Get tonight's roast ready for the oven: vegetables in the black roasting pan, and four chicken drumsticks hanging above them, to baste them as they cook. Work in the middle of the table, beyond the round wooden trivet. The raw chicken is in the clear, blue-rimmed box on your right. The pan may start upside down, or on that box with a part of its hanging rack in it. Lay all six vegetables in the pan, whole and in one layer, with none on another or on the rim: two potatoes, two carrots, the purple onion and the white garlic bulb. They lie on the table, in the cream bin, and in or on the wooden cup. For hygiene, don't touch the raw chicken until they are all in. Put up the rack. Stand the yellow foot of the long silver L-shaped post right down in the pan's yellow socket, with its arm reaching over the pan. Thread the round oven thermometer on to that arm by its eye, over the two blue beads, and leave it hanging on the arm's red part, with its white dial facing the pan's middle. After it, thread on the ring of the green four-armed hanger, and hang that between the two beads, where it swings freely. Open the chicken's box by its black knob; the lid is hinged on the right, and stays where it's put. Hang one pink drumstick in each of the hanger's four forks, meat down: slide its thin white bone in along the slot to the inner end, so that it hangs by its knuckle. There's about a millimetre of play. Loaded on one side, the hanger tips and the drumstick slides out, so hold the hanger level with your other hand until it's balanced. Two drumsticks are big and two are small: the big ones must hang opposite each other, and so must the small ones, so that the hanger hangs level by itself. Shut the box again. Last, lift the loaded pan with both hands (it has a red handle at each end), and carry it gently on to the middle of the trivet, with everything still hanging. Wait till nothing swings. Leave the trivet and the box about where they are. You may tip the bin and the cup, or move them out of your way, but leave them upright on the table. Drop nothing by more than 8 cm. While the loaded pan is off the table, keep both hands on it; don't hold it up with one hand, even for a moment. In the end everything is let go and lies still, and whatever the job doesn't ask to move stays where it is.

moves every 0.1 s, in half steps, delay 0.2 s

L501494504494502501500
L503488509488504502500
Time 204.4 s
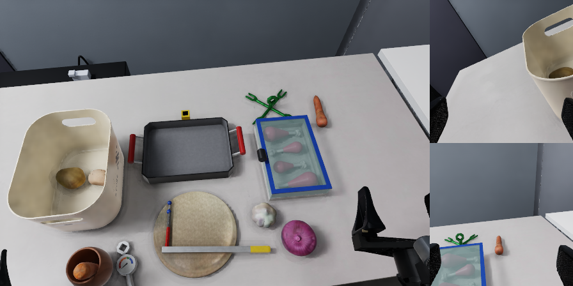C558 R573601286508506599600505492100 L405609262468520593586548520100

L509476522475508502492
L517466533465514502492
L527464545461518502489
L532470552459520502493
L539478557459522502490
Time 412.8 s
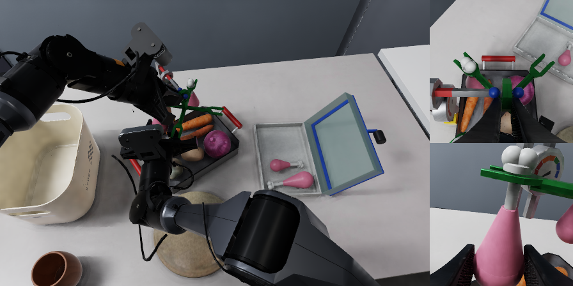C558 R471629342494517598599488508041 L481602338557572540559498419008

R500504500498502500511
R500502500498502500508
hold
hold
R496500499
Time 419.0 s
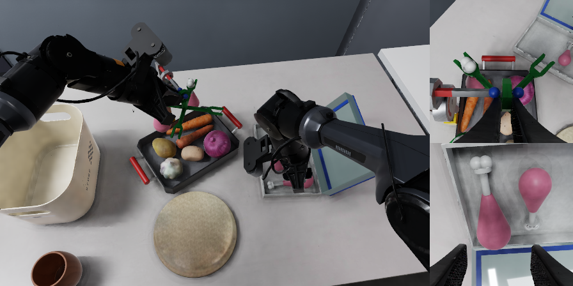C558 R548638318539592504503494600054 L481602338557572540559498419008

hold
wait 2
R504510499
R508520499500500498500
R516538499501502496494
R518546499503502496494
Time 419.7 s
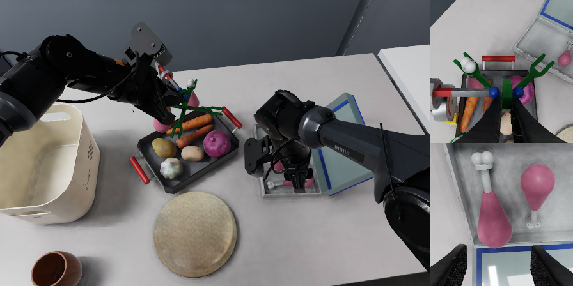C558 R549639317540592503503495600054 L481602338557572540559498419008

R516546501502502498495
R510534502
R508528501
R508524501
R508524501
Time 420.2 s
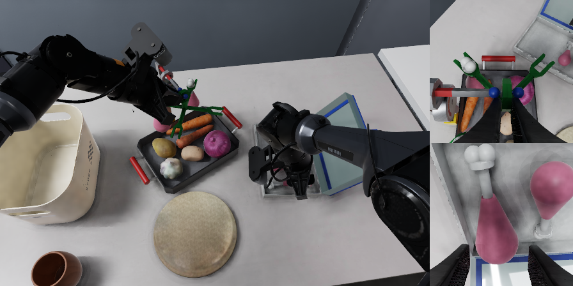C558 R553647317543590503504495600050 L481602338557572540559498419008

R506522501
R504520501
R504520501
R506520501
R504516501
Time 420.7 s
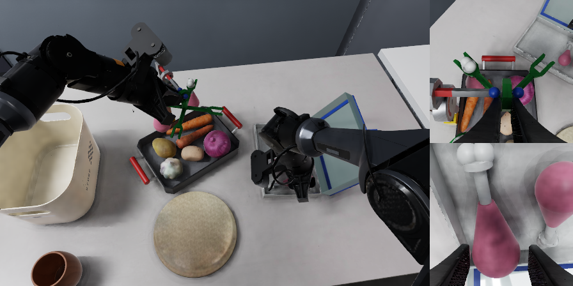C558 R554650317543590503504495600050 L481602338557572540559498419008

R502510500
R498506500
R498504500502500500492
R498504500502500500492
R498504500502500500485
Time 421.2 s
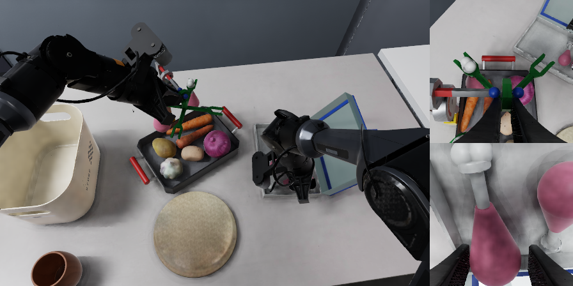C558 R555652317543590503504495600048 L481602338557572540559498419008

R498504500500500500485
R498504500500500500485
R498504500500500500492
R498504500500500500492
R498502498500500500492
